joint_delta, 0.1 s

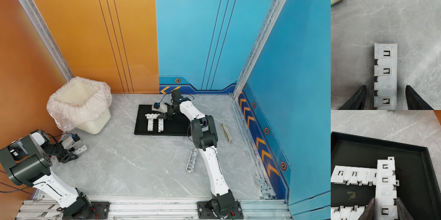R joints 18 148 126 -40 -45 -66, 521 -13 47, 11 77 -63, 98 1 18, 31. L joints 41 105 62 -49 25 91, 274 454 21, 26 -33 -91, -76 -65 1, 58. Camera -122 -57 871, 64 0 -77, 0 -100 0

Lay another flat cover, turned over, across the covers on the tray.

R501509502503500504490 L500500499501500500501
